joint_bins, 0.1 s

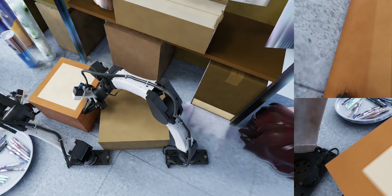R joints 53 120 101 -49 -59 -52, 163 225 173, -57 67 -47, 81 55 -20, 0. L joints 68 131 93 -82 48 69, 237 492 54, 57 -58 -59, -3 -73 69, 0. Camera -171 -35 890, 49 -1 -87, -1 -100 1

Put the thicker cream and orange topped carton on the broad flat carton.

128 128 128 128 128 128 0 128 128 128 128 128 128 0
